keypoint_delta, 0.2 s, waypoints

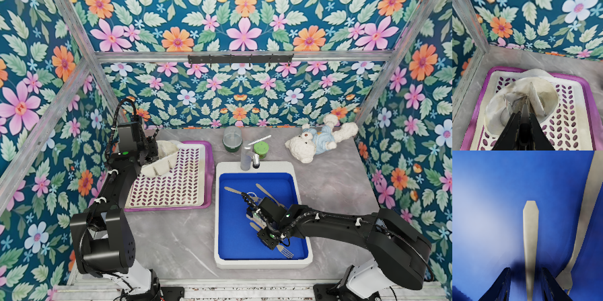R 138 870 302, -19 97 16, 68 1 73, 33. L -298 679 581, -8 60 79, 99 -5 14, 10. Camera 892, -1 78 63, 100 1 0

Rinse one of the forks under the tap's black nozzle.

R502502498522501526478500478 L499499499516500501488502497
